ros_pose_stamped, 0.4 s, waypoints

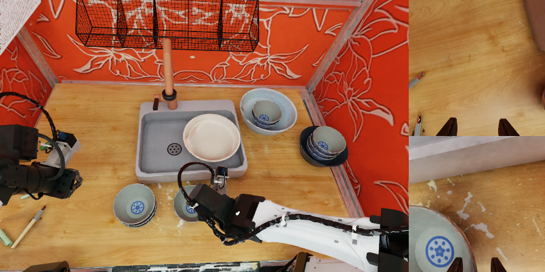R 201 -69 51, 46 14 -88, -5 -98 -18, 26. L 239 305 146, 37 -10 -92, -25 -97 0, 38. Camera 0 0 717, 56 -7 -83, -3 -100 7
right_pose: {position: {x: 0.2011, y: -0.0693, z: 0.0513}, orientation: {x: -0.967, y: 0.048, z: -0.235, w: 0.082}}
right_gripper: {position: 0.0260}
left_pose: {position: {x: 0.2385, y: 0.3054, z: 0.1458}, orientation: {x: 0.973, y: -0.121, z: 0.194, w: 0.026}}
left_gripper: {position: 0.0380}

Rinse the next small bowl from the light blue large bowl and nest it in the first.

right_pose: {position: {x: 0.2185, y: -0.0968, z: 0.1007}, orientation: {x: -0.967, y: 0.046, z: -0.236, w: 0.084}}
right_gripper: {position: 0.0265}
left_pose: {position: {x: 0.2381, y: 0.3053, z: 0.1453}, orientation: {x: 0.973, y: -0.123, z: 0.196, w: 0.023}}
left_gripper: {position: 0.0385}
